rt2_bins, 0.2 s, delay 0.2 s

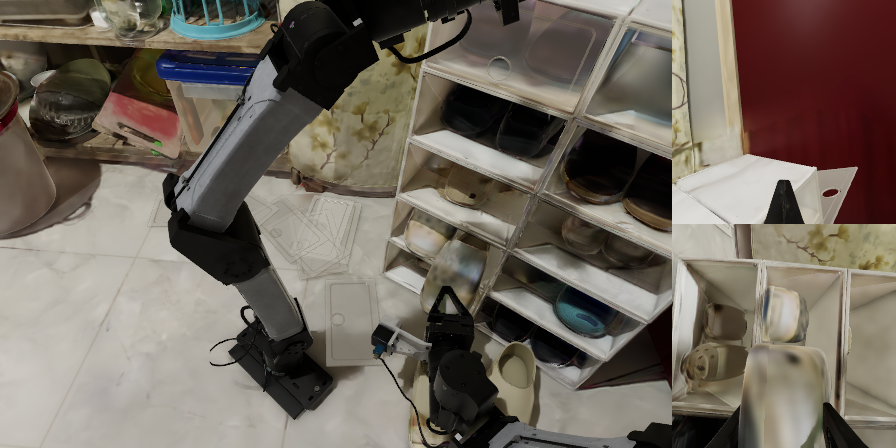R 210 125 166, 82 57 -5, 2 7 100, 53. L 232 116 703, 58 -71 40, -75 -65 -8, 0. Camera -196 5 786, 50 45 -74, 67 -74 0

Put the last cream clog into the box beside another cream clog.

0 129 128 128 128 128 127 141 130 127 127 128 129 130 255
